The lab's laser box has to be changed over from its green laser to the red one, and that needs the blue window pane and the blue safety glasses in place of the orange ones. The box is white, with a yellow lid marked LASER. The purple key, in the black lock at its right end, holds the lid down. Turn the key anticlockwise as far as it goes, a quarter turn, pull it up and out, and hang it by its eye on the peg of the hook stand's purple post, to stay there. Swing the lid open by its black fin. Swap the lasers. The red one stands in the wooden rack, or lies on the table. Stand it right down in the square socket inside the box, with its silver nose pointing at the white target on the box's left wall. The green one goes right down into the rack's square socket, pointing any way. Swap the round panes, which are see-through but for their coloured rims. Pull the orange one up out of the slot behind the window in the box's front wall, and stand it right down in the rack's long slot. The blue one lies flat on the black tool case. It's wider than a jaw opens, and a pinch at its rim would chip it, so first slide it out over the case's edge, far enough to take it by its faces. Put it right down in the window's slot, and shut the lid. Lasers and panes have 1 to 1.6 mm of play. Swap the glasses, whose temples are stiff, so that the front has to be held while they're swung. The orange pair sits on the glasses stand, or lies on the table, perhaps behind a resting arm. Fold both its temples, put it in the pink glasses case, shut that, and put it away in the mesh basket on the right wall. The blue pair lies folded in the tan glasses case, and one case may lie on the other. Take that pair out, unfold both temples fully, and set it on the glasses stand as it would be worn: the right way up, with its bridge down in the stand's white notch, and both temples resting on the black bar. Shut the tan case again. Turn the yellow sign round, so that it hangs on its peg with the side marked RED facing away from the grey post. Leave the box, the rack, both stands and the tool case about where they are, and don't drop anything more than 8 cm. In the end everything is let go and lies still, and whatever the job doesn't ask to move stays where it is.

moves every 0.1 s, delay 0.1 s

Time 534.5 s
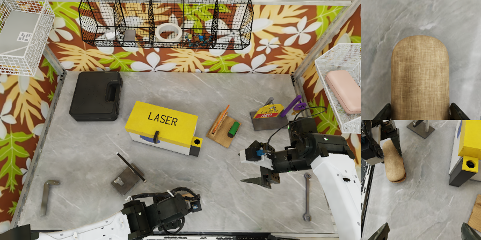C563 R553663297429569509512500599078 L498701269539589525522517404061

L501495504517496501500
L501495504518496501500
L501496504518496501500
L500497503518496502500
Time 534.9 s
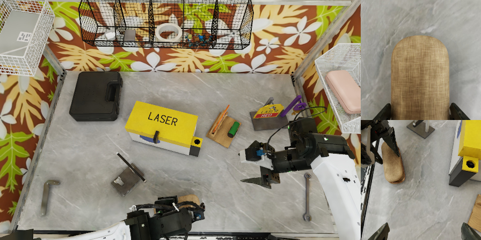C563 R553663297429569509512500599078 L500700269537585537520531407061

L500498504518495502500
L499500504518495503500
L499500504518495503500
L498499505518495503500
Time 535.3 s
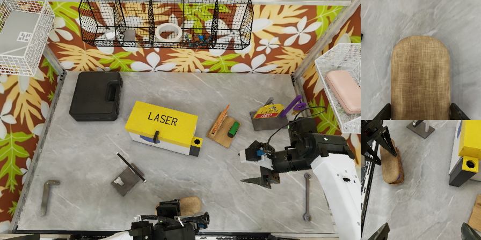C563 R553663297429569509512500599078 L501698268535580548518545412061

L498498505519495503500
L498497505519495502500
L499496505519495502500
L499495505519495502500
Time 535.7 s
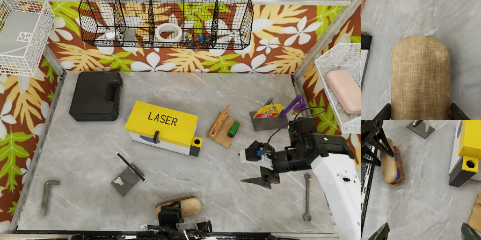C563 R553663297429569509512500599078 L501699267532575558515557419061

L499494505520495501500
L500493505520496501500
L500492505520496501500
L500491505521496501500
